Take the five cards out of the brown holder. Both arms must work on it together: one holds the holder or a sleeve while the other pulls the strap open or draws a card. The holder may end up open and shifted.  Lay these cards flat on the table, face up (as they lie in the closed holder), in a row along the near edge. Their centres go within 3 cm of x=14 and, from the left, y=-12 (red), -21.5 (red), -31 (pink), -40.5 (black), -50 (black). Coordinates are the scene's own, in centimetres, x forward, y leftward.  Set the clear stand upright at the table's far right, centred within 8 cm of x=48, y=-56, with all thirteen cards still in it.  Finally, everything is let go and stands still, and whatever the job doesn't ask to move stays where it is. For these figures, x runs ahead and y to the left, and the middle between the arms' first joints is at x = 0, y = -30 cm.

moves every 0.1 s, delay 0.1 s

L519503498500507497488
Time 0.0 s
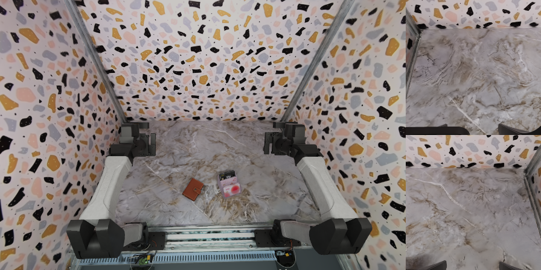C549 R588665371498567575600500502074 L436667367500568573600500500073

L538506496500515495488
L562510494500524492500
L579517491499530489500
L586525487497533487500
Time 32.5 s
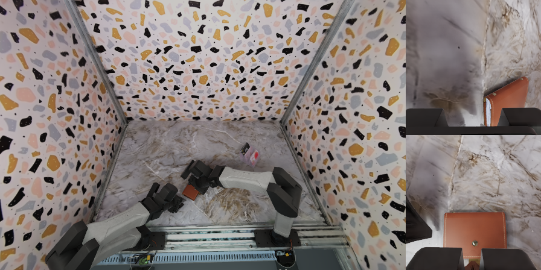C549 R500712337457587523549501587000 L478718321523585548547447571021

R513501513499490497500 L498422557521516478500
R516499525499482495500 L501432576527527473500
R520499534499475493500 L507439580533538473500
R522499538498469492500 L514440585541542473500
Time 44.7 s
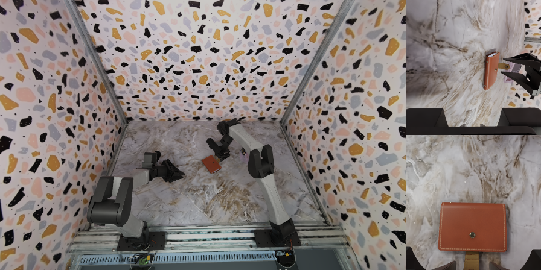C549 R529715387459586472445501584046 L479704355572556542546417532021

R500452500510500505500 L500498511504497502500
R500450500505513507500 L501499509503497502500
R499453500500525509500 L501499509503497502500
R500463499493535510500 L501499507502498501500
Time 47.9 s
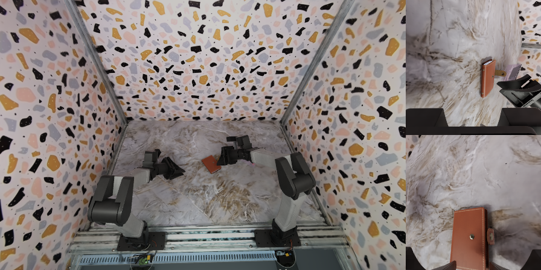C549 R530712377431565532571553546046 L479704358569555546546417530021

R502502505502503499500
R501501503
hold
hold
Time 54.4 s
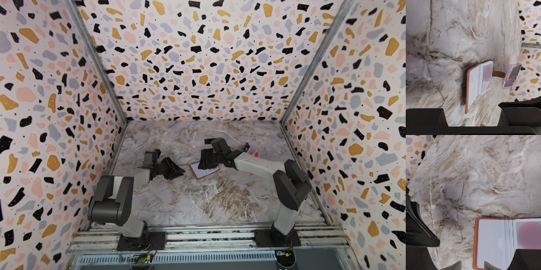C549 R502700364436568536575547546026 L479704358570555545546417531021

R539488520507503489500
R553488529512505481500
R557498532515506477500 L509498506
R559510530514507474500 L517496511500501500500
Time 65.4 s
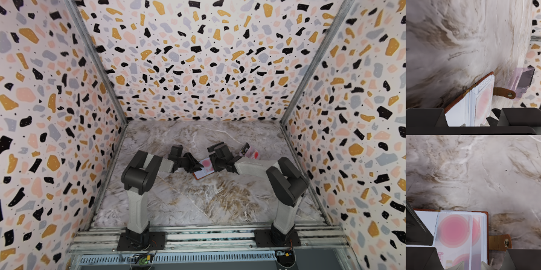C549 R523717375466575556587502550024 L505717374573556538548418529020

R507507501500503498500 L509497510504499501500
R507507501500503498500 L508497510504499501500
R507507501500503498500 L507498509503499501500
R507507501500503498500 L507497509503499501500
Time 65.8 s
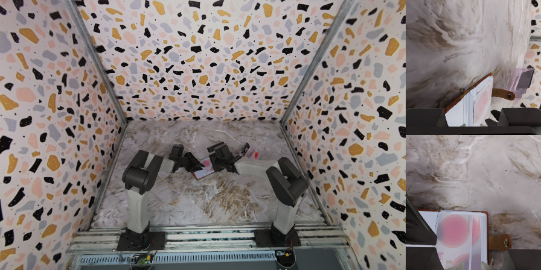C549 R523717375466575556587502550024 L506717374573556539549417529020

R507507501500503498500 L506497507503499500500
R507507501500503498500 L506497506503499500500
R507507501500503498500 L502497504
R507507501500503498500 L499497503
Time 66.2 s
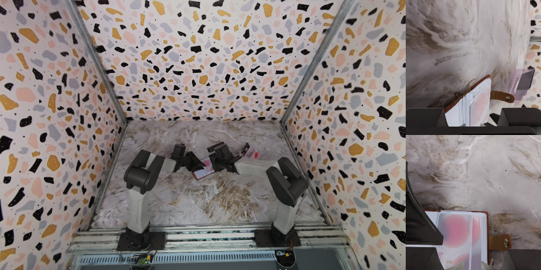C549 R523717375466575557587502550024 L508717375572557540549418528020

R507507501500503498500 L499497503
R507507501500503498500 L499497503
R507507501500503498500 L499497502
R507507501500503498500 L499497501
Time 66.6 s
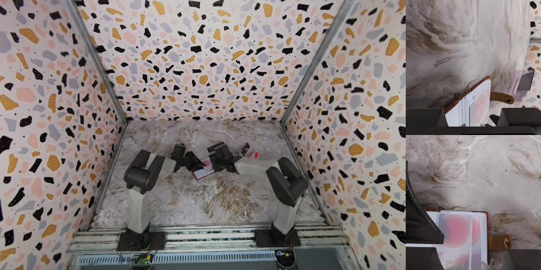C549 R523717375466575557587502550024 L508717376572557541549418528020

R507507501500503498500 L500497501
R507507501500503498500 L500498500
R507507501500503498500
R507507501500503498500
R507507501500503498500
R507507501500503498500
R507507501500503498500
R507507501
R507507501
R507507501
R507507501 L501498499502501496487
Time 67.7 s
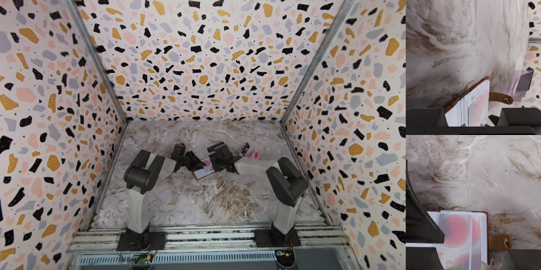C549 R523717375466575557587502549024 L508717376572556541549417527020

R507507501 L501497499504501493487
R507507501 L501497498505501489495
R507507500 L504492498508502485500
R507506500 L504492497508502484500
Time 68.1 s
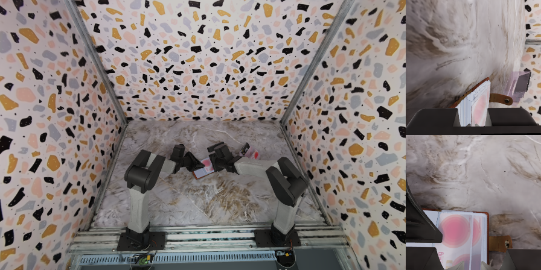C549 R523717376466575557587501549024 L508718377573552543546415526006

R507506500 L504492497508502483500
R507505500 L503492497508502484500
R507505500 L502492497508503485500
R507505499 L501492497506502489500
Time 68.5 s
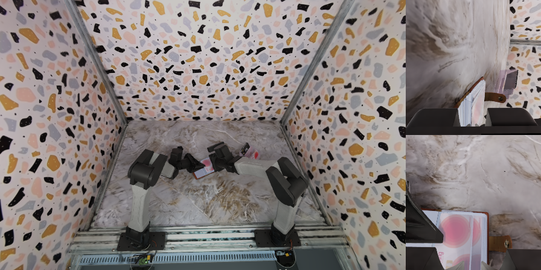C549 R523717376467575557587501549024 L508718377580538547532407520006

R506505499 L501492497505502493500
R507505499 L501492497503502495500
R507505499 L501493497502502496500
R506505499 L501493497502502496500
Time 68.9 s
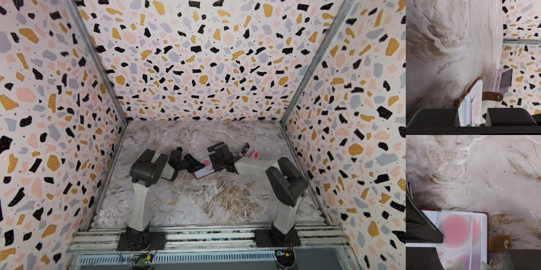C549 R523717376467575557587501549024 L508718377581535547530406517006

R506505499 L501493497502502496500
R506505499 L501493497501502496500
R506505499 L501493497501502497500
R506505499 L501494497500502497500
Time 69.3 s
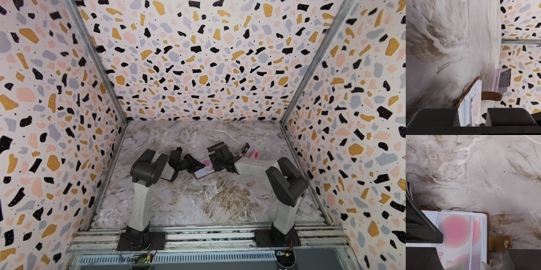C549 R523717376467575558587501549024 L508717377581533548529406516006

R507506499 L501495497
R507506499 L501495497
R507506499 L501495497
R507506499 L501496497
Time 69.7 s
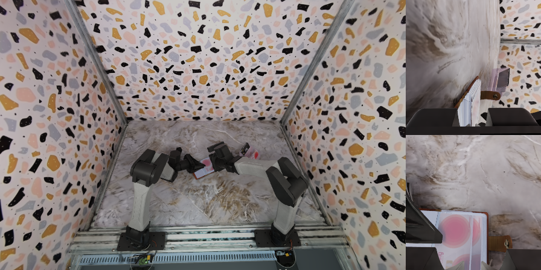C549 R523717376467575558587501549024 L508717377582532547527405517007

R507506499 L502496498
R506506499 L502496498
R507506499 L502497499
R507506499 L502497499
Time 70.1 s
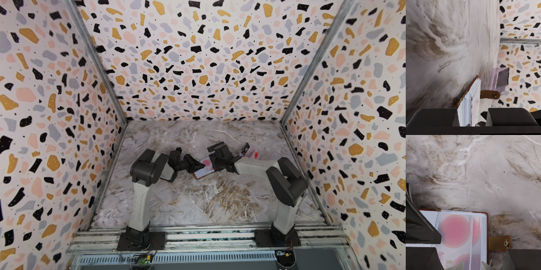C549 R523717376467575558587501549024 L508717376582532547527405517007

R507506499 L501497500
R507506499 L501497500
R507506499 L500497500
R507506499 L501497500
R507506499 L500497500
R507506499 L500497501
R507506499 L500497501
R507506499 L501497501
R507506499 L501498501
R506506499 L500498501
R507506499 L501498502501500500492
R507506499 L503498502501500500492
R507507499 L503497502
R506508498 L502498502
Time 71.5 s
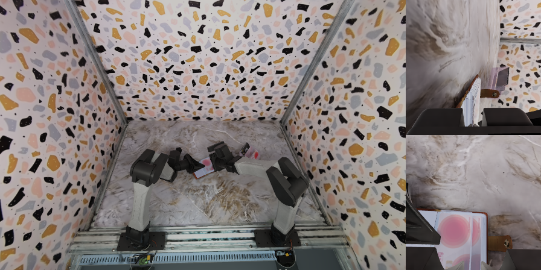C549 R523716376467574558587501549024 L508717376583532547527405517001

R506508498 L500497501
R506507498 L498497500
R507507498 L495496498
R506507498 L493495497
R506507498 L490494493
R507507499 L487492493
R508507499 L484490493502500502498
R508508499498502498500 L482489494502499503499
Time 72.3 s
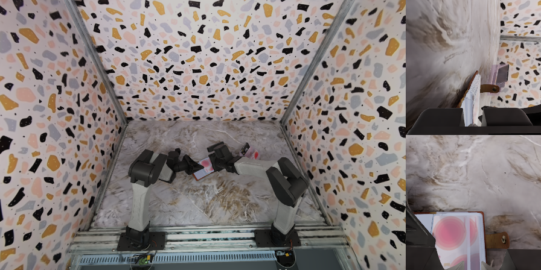C549 R522716376466574558587501549024 L506716374584531545526405517001

R508508499498502498500 L481489495500498506499
R508508498498502498500 L480495496497497509499
R506508496497501499500 L479503496492496515499
R506508496497501499500 L478513494487495519498
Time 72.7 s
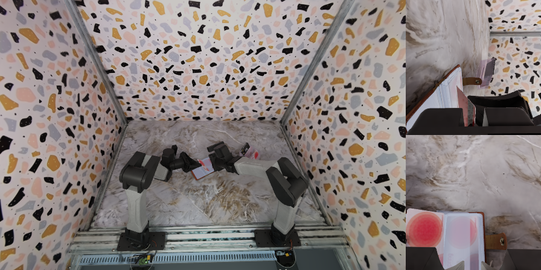C549 R523717376467574559588501548024 L502704372586526544525404509001

R506507496 L481525494486494518498
R506505496 L484535497485493516500
R506505496 L486541499486493514500
R506505496 L486540501487492513500
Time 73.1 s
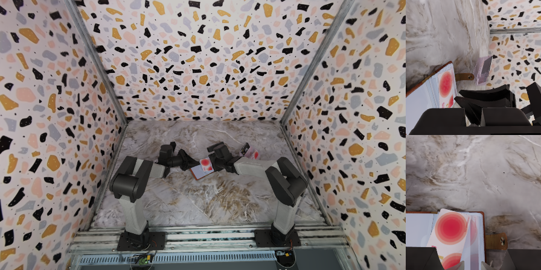C549 R523717376467574559588501548024 L500701369585532542530405511000

R506505496 L487536504489492513500
R505505496 L487535505490492512500
R505505496 L488532505491492511500
R506505496 L490529505492492510500
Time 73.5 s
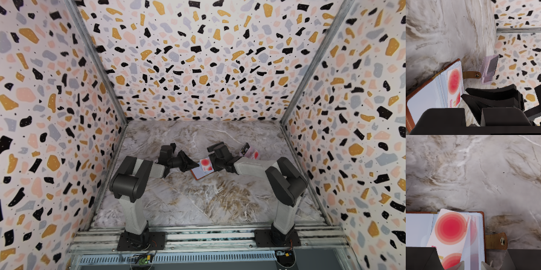C549 R523717376467574559588501548024 L499703369584536541533407513000

R506505496 L492525504492493508500
R505505496 L494521503493495506500
R505505496 L496515501494496504500
R506505496 L498508501496498502500
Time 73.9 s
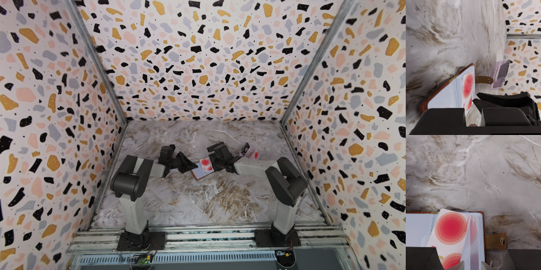C549 R523717376467574559588501548024 L497709370579544543539410521000

R506505497
R505505496
R505505496
R506505496
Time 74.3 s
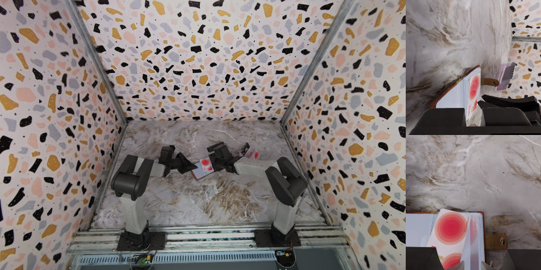C549 R523717376467574559588501548024 L497710370578546543540411523000

R506505496
R505505496
R505505496
R505505496 L500498500
R506505496 L501498500
R506505496 L501498499
R505505496 L501498499
R506505496 L501498499
R505505496 L502503506500503501517
R506505496 L504507513499506503517
R505505496 L508512514497511506515
R505505496 L510516507496515508500
R505505496 L511518497494516508500
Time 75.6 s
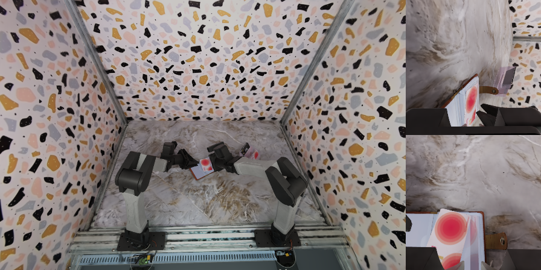C549 R523717376467574559588501548024 L498710377578547541543412520017

R505505496 L512520490493517508500
R506505496 L512519486493513506500
R505505496 L514516484494509504500
R505505496 L513512484495506502500
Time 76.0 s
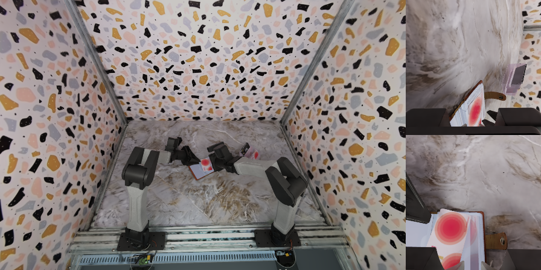C549 R523717376467574559588501548024 L501714381579553531551416517017

R506505497 L513508489496505501500
R506505496 L511505493498503500500
R506505496 L510503496499503499500
R506505497 L509500495500502496500
